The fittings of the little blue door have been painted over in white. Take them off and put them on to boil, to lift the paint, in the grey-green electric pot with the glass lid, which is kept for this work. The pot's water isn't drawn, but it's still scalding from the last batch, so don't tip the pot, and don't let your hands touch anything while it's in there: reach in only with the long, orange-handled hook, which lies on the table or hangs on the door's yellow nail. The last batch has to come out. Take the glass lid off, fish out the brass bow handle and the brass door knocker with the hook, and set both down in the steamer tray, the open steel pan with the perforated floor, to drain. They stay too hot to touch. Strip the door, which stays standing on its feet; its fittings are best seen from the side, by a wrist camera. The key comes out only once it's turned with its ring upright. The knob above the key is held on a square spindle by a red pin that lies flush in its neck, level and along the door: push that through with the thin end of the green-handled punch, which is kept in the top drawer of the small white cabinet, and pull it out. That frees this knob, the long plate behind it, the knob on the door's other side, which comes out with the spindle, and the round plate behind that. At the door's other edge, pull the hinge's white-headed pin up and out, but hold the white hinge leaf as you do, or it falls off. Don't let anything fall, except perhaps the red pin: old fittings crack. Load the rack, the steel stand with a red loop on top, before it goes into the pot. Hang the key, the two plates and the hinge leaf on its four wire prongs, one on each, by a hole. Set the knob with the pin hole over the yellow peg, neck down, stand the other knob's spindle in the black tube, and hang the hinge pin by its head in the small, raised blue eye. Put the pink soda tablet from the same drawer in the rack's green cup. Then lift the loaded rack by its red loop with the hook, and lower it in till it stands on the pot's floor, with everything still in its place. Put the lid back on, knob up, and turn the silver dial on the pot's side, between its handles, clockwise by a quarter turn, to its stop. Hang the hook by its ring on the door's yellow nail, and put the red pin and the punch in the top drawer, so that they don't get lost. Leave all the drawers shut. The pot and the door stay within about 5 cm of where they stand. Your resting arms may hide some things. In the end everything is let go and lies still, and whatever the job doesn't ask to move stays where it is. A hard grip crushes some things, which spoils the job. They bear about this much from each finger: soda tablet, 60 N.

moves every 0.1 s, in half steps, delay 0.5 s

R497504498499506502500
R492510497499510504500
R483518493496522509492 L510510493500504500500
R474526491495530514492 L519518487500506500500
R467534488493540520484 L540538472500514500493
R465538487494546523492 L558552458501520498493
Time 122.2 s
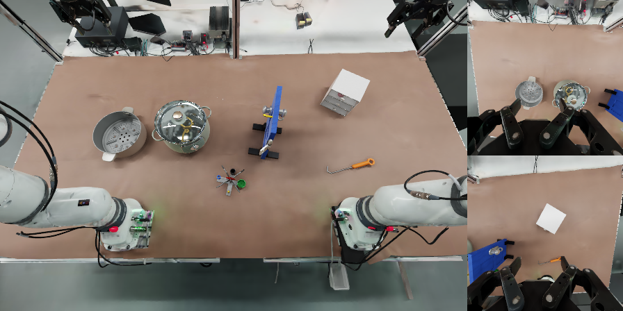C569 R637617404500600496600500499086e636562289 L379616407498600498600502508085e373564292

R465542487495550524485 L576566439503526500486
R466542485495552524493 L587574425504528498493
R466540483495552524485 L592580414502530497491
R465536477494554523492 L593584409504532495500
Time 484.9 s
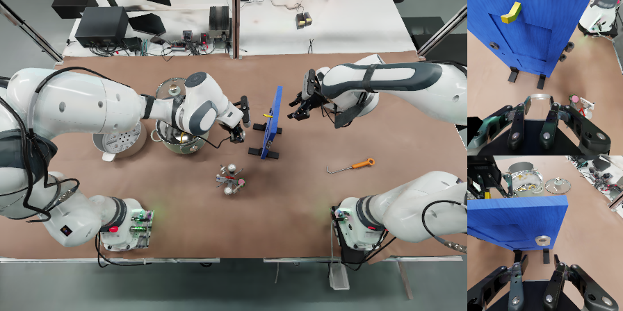C569 R558681374447584510519500598058e632560278 L505688345540592494505491401044e398567288

L450488432503482512490
L463488446503486510490
L462488443503486510490
L459490438503484510490
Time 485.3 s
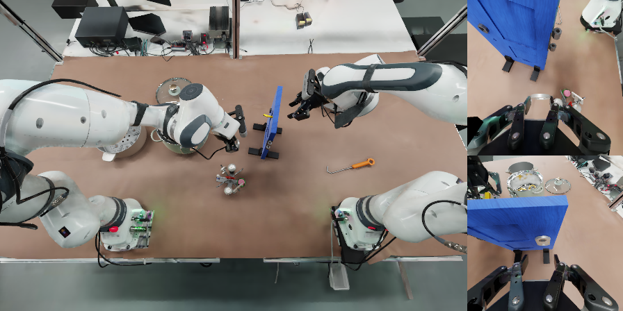C569 R558681374447584510519500598058e632560278 L498688334535594495514490401044e394564281

L454492427502482511490
L465490445503486510490
L462490443503486510490
L460494439502484511490
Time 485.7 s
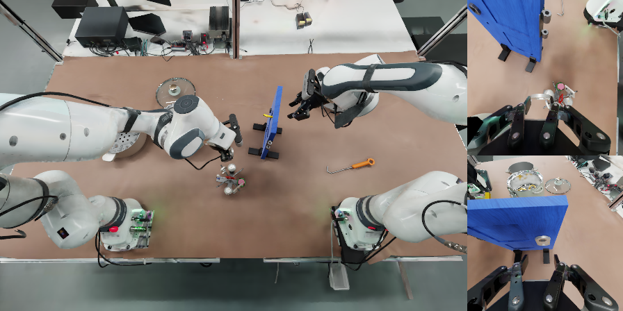C569 R558681374447584510519500598058e632560278 L492688325530595497522491403044e389562275

L462496440502484511490
L459502433502482511490
L458508432503482512490
L468502452503486510490
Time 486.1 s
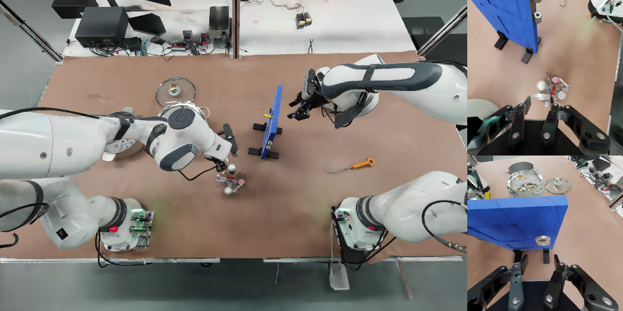C569 R558681374447584510519500598058e632560278 L486689315525597499530491405044e384560269

L472508457503486510490
L473514458504486508490
L476528458505484511490
L479536460506486509490
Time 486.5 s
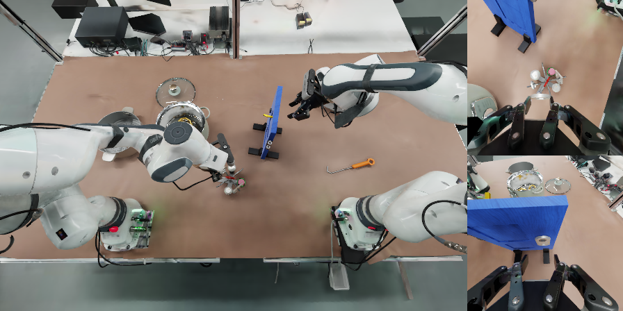C569 R558681374447584510519500598058e632560278 L480691306520598500538492408044e380560265

L493524475506490505490
L500524483505490504490
L505526486503492502490
L508528489503492502490
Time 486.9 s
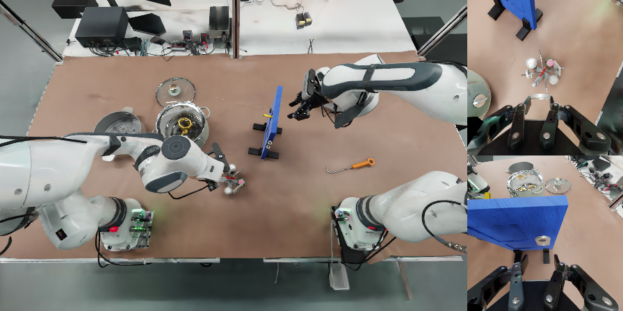C569 R558681374447584510519500598058e632560278 L474695298515599500545494411044e378560261

L511528488503494502490
L515520493
L518516496503496500490
L518514498503496500490
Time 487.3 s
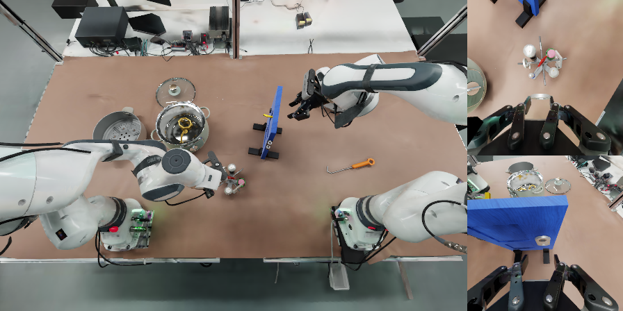C569 R558681374447584510519500598058e632560278 L469700293510599502550497414044e379560261

L516516499
L515516496503494500490
L514518495
L515512496
